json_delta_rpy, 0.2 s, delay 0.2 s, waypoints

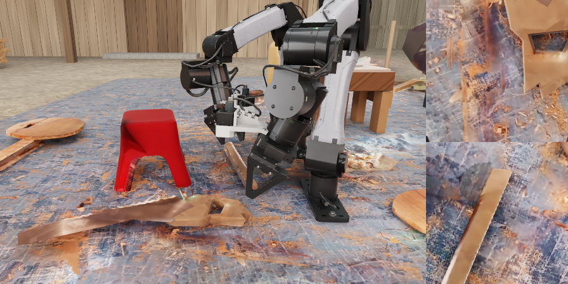R 215 60 114, -24 34 -91, 81 58 1, 57. L 170 357 131, 42 -9 -90, -19 -98 1, 92. Camera 214 920 384, 6 -95 -31, -100 -6 0

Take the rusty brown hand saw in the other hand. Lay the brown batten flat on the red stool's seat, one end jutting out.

{"right": {"position": {"x": -13.5, "y": -56.8, "z": 15.4}, "rotation": {"roll": 8.8, "pitch": 6.4, "yaw": -9.6}}, "left": {"position": {"x": 5.7, "y": -40.8, "z": -15.6}, "rotation": {"roll": 0.1, "pitch": -0.9, "yaw": 1.8}}}
